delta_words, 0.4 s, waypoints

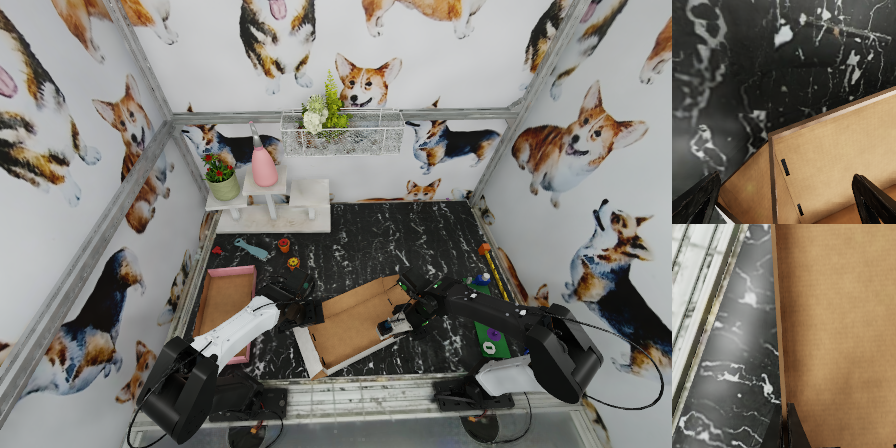R 178 838 282, -41 90 -17, -38 1 93, 3. L -90 831 322, 23 96 18, 96 -26 15, 91. Camera 895, 0 76 65, 100 0 0

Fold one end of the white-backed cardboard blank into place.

R right 15 down 14 away 14 tipaway 1 cw 7 tipright 5 close 3 L left 8 up 10 away 40 ccw 1 open 1
